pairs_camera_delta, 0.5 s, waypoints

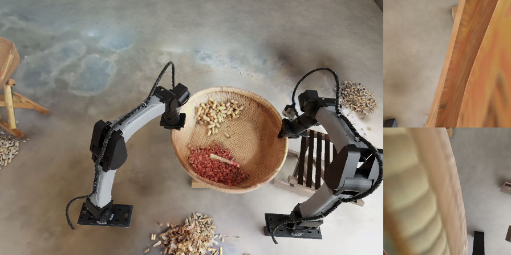R 392 38 891, -27 44 86, 96 20 20, 13. L -67 6 915, 12 46 88, 98 8 -18, 22. Camera 1202, 1 -51 -86

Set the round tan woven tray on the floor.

R: position x=-2 y=-12 z=-15 rotation rx=+2.5 ry=-0.6 rz=-0.4 grip=-13 | L: position x=-7 y=-18 z=-24 rotation rx=+3.9 ry=-1.9 rz=-2.3 grip=-22
